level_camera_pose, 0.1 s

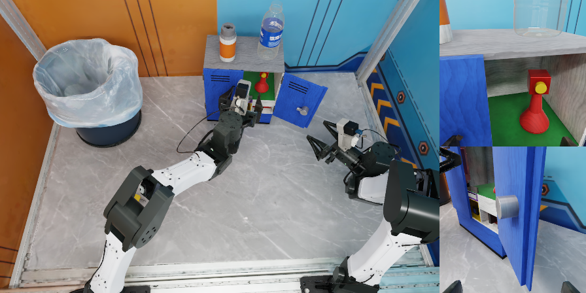R 302 737 442, -66 4 75, 75 1 66, 75. L 76 653 521, 30 1 95, 95 1 -30, 76. Camera 860, 0 88 47, 100 0 0
R576684360434504575575501566075 L519663380530501595595501470076

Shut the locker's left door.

R575684361434504575575501566076 L519663380530500595595501470076
